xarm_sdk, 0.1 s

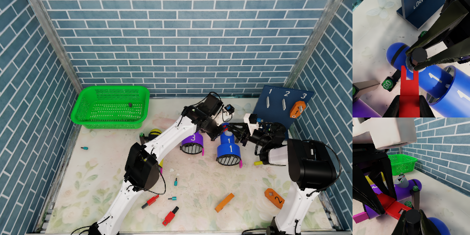R 435 -201 146, 52 85 -2, 85 -52 -2, 18. L 415 -144 143, 29 -54 -79, -86 -50 3, 24. Camera -106 45 886, 63 0 -78, -1 -100 0
right.set_servo_cartesian([434.9, -201.4, 145.8, -138.7, -88.4, 17.3])
right.set_gripper_position(161)
left.set_servo_cartesian([415.1, -143.7, 142.6, 178.2, -37.4, -58.7])
left.set_gripper_position(211)

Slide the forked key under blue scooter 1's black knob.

right.set_servo_cartesian([435.8, -200.7, 147.8, -132.1, -88.7, 11.2])
right.set_gripper_position(0)
left.set_servo_cartesian([411.8, -149.7, 131.4, 179.5, -39.2, -59.9])
left.set_gripper_position(0)
